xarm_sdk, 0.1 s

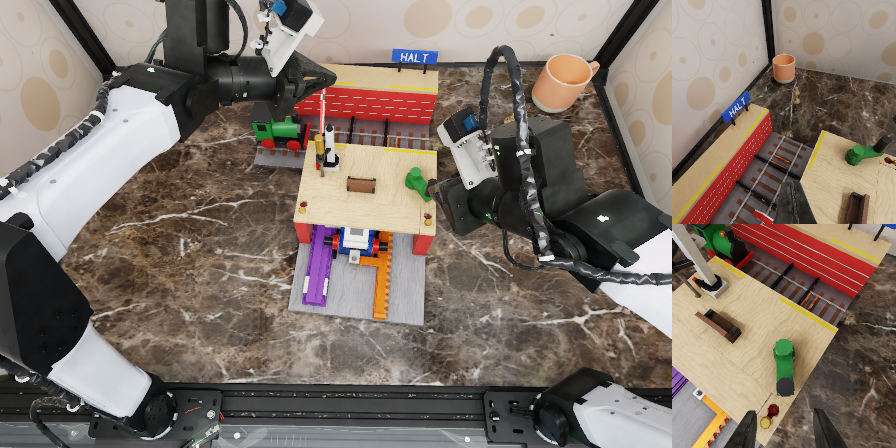R 302 -142 192, 61 33 -72, 48 -87 1, 38. L 435 35 275, 36 -85 -37, -92 -38 -2, 0. Camera -3 5 702, 43 3 -90, 1 -100 -3
right.set_servo_cartesian([302.3, -142.3, 192.1, 179.5, -44.3, 29.3])
right.set_gripper_position(349)
left.set_servo_cartesian([434.7, 34.7, 274.6, -176.4, -67.9, -70.8])
left.set_gripper_position(3)

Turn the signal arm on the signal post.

right.set_servo_cartesian([298.2, -144.6, 193.4, 179.4, -43.9, 30.0])
right.set_gripper_position(358)
left.set_servo_cartesian([436.8, 34.7, 271.5, -180.2, -66.5, -73.2])
left.set_gripper_position(12)
